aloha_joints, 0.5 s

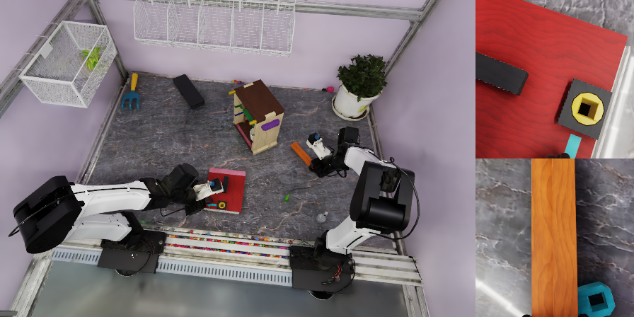R joints -8 94 50 -30 -20 -40, 329 -296 34, 31 28 -91, 57 -82 -5, 26. L joints -46 67 19 -5 14 20, 152 80 34, 21 -59 -78, -94 -33 0, 0. Camera -160 -30 888, 50 3 -87, 10 -100 2
[-0.805, 1.172, 0.330, -0.093, 0.241, 0.341, 0.00, -0.136, 1.634, 0.872, -0.523, -0.343, -0.695, 0.29]

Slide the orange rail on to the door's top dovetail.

[-0.805, 1.172, 0.330, -0.093, 0.242, 0.341, 0.00, -0.081, 1.347, 0.745, -0.681, -0.410, -0.824, 0.00]
